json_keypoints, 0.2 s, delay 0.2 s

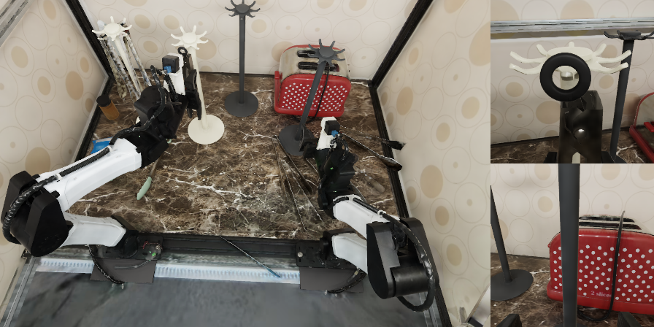R 341 -246 200, 99 16 0, 16 -99 0, 68. L 394 126 339, 99 -17 1, -17 -99 -1, 27. Camera -158 -40 862, 48 0 -88, 4 -100 2
{"right": {"points": [222.2, -265.3, 199.8, 333.4, -202.3, 199.8, 347.8, -289.0, 199.4]}, "left": {"points": [275.3, 146.0, 337.0, 389.6, 102.3, 338.4, 397.6, 149.1, 339.0]}}

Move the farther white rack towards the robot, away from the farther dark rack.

{"right": {"points": [222.2, -265.2, 199.6, 333.3, -201.9, 199.8, 347.8, -288.9, 199.5]}, "left": {"points": [284.8, 143.9, 333.9, 401.3, 113.5, 336.4, 404.7, 133.2, 336.5]}}
